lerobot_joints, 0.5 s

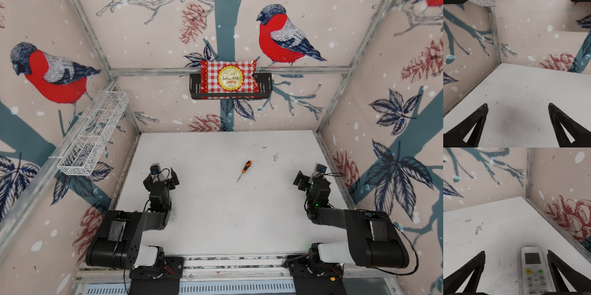R joints -3 80 15 45 14 8, 351 -368 100, 89 -29 -34, -33 -94 -6, 93. L joints -5 82 13 58 -20 -6, 359 329 130, 95 25 -18, 26 -97 3, 93. Camera -117 55 875, 64 -1 -77, -1 -100 0
{"right_j1.pos": -3.2, "right_j2.pos": 80.0, "right_j3.pos": 14.8, "right_j4.pos": 45.1, "right_j5.pos": 14.1, "right_j6.pos": 8.2, "right_grip.pos": 100, "left_j1.pos": -5.5, "left_j2.pos": 82.1, "left_j3.pos": 13.0, "left_j4.pos": 57.8, "left_j5.pos": -19.6, "left_j6.pos": -5.8, "left_grip.pos": 100}

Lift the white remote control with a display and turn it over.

{"right_j1.pos": -8.6, "right_j2.pos": 75.8, "right_j3.pos": 33.7, "right_j4.pos": -2.8, "right_j5.pos": 6.0, "right_j6.pos": 9.1, "right_grip.pos": 100, "left_j1.pos": -7.4, "left_j2.pos": 66.8, "left_j3.pos": 18.7, "left_j4.pos": 26.9, "left_j5.pos": -3.1, "left_j6.pos": -23.3, "left_grip.pos": 94}
